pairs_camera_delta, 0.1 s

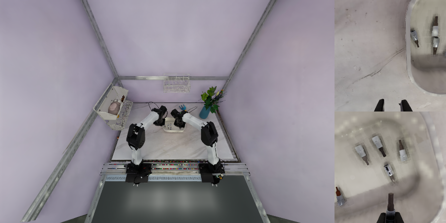R 126 148 953, 9 46 88, 93 27 -23, 10. L -73 134 927, -1 51 86, 99 10 -5, 19. Camera 919, 0 -63 -77

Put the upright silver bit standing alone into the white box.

R: position x=-18 y=-4 z=+6 rotation rx=-3.0 ry=-10.6 rz=-11.3 grip=-10 | L: position x=-20 y=-2 z=-11 rotation rx=+2.4 ry=+3.4 rz=+1.8 grip=-1
